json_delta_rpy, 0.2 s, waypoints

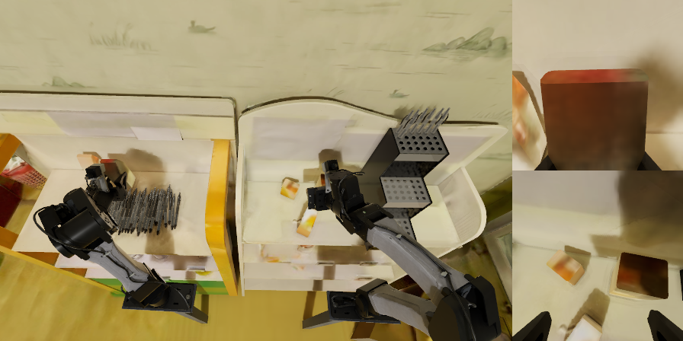R 318 -178 159, 72 16 -68, 21 -98 -1, 89. L 363 523 105, 98 -2 -18, -1 -100 7, 53. Camera -106 34 910, 54 0 -84, 5 -100 2

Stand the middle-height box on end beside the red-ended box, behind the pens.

{"right": {"position": {"x": 6.2, "y": -39.4, "z": -29.8}, "rotation": {"roll": -0.3, "pitch": 1.4, "yaw": -11.3}}, "left": {"position": {"x": 15.3, "y": 19.9, "z": 1.5}, "rotation": {"roll": 2.8, "pitch": -2.1, "yaw": 0.9}, "grip": 0.15}}
